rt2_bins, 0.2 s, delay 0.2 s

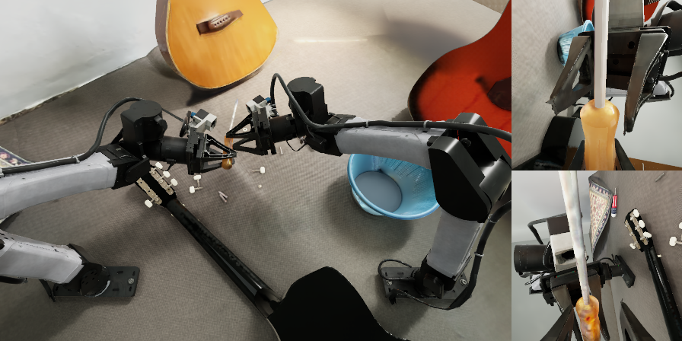R 284 56 219, -14 97 -20, -4 -20 -98, 42. L 233 64 225, -3 -98 -18, 0 -18 98, 23. Camera -87 -4 734, 49 2 -87, 1 -100 -2

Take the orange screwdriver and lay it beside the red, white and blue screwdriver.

0 126 85 131 112 124 114 139 126 167 120 150 130 129 255
